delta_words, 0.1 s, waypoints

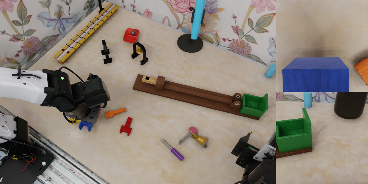R 359 623 228, 56 29 78, 82 -6 -57, 93. L -166 673 358, 8 94 32, 96 0 -26, 35. Camera 714, -1 83 55, 100 1 0

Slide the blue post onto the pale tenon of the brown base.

R right 0 L left 17 up 7 away 24 tipaway 1 ccw 18 close 35
